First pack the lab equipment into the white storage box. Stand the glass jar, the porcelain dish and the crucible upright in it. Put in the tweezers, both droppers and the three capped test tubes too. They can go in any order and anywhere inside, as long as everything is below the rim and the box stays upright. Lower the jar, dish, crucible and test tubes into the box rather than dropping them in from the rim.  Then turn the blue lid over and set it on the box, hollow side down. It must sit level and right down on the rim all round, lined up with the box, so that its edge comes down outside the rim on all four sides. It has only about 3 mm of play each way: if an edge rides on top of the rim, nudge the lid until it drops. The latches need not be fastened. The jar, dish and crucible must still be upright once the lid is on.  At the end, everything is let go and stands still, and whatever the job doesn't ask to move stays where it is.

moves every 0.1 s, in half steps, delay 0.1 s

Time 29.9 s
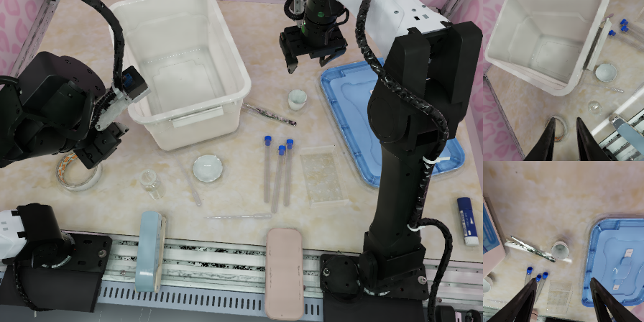C565 R535645374500600508597498525069 L453623323522581555559534426028

R498564473483498500500 L546518471493512517500
R500552468483498500500 L548518472495512517500
R500534474486498498500 L549522475495512517500
R497518481489498500500 L551526475497512518500
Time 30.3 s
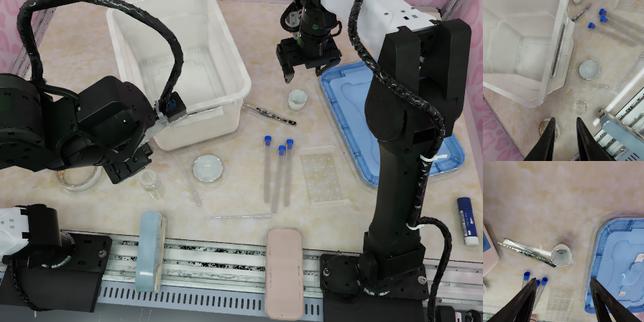C565 R535651373500600505597498525069 L464627318520586547547534419028

R497514481489498500500 L552528478498512516500
R498516478489498500500 L556530480498512514500
R498514478487498499500 L559532483497512514500
R500514478487498499500 L562536486497512512500
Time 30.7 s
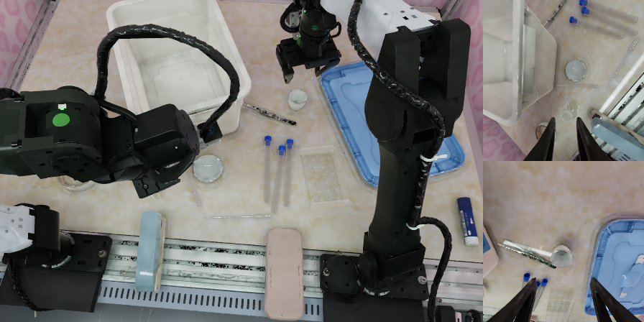C565 R535651373500600506597498525069 L471633314515589544537536414028

R499510482491498501500 L561538488498512510500
R499504487494498500500 L560544490497512507500
R499500491 L559544492498514506500
R500498496 L543528496498510504500
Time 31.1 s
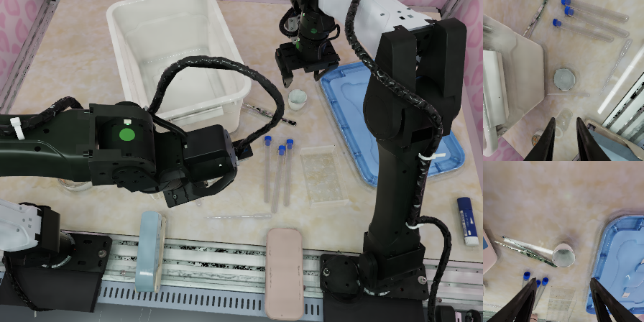C565 R535653371500600502597499525069 L482642312511591540529536411028

L534528501501508503500
L526528504502506501500
L523534507
L513530505
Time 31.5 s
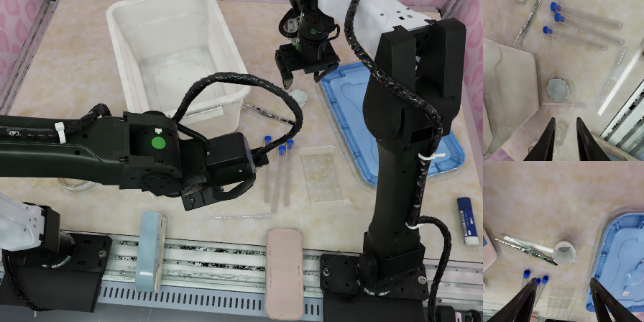C565 R535653370500600501597499526069 L488647313514591540527535410028

L496532505501502507500
L483530504500502511500
L477532504499500513500
L475532503499500513500
